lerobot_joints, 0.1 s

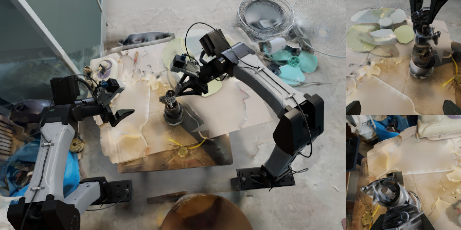R joints 27 107 93 -55 -48 -42, 315 -12 193, -12 77 -63, 96 -8 -28, 38. L joints 1 71 57 -44 52 51, 282 179 213, 33 -79 -52, -92 -39 1, 91. Camera -18 37 894, 32 -2 -95, -9 -100 -2
{"right_j1.pos": 26.8, "right_j2.pos": 106.8, "right_j3.pos": 92.7, "right_j4.pos": -55.1, "right_j5.pos": -47.6, "right_j6.pos": -42.0, "right_grip.pos": 41, "left_j1.pos": 0.6, "left_j2.pos": 71.3, "left_j3.pos": 57.0, "left_j4.pos": -44.1, "left_j5.pos": 52.3, "left_j6.pos": 51.3, "left_grip.pos": 99}

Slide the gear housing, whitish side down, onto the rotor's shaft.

{"right_j1.pos": 26.8, "right_j2.pos": 106.4, "right_j3.pos": 90.7, "right_j4.pos": -53.1, "right_j5.pos": -47.6, "right_j6.pos": -41.6, "right_grip.pos": 0, "left_j1.pos": 0.6, "left_j2.pos": 71.3, "left_j3.pos": 57.0, "left_j4.pos": -44.1, "left_j5.pos": 52.3, "left_j6.pos": 51.3, "left_grip.pos": 100}
